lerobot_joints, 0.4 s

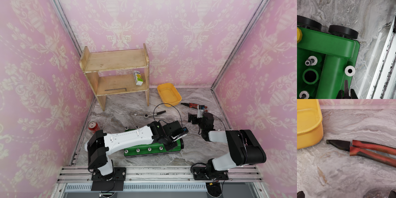R joints 3 87 22 39 1 2, 380 -289 89, 90 3 -44, 2 -100 -2, 95. L joints -70 95 82 -51 -1 -1, 134 -68 173, 15 -39 -91, -93 -36 0, 10. Camera -122 66 885, 63 0 -77, 0 -100 0
{"right_j1.pos": 3.3, "right_j2.pos": 86.8, "right_j3.pos": 21.9, "right_j4.pos": 39.2, "right_j5.pos": 0.8, "right_j6.pos": 1.7, "right_grip.pos": 100, "left_j1.pos": -70.2, "left_j2.pos": 95.4, "left_j3.pos": 81.6, "left_j4.pos": -51.5, "left_j5.pos": -0.5, "left_j6.pos": -1.1, "left_grip.pos": 10}

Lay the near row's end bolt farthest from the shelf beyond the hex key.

{"right_j1.pos": 3.3, "right_j2.pos": 86.8, "right_j3.pos": 21.9, "right_j4.pos": 39.2, "right_j5.pos": 0.8, "right_j6.pos": 1.7, "right_grip.pos": 100, "left_j1.pos": -56.6, "left_j2.pos": 70.1, "left_j3.pos": 67.4, "left_j4.pos": -46.0, "left_j5.pos": -6.9, "left_j6.pos": -7.4, "left_grip.pos": 0}
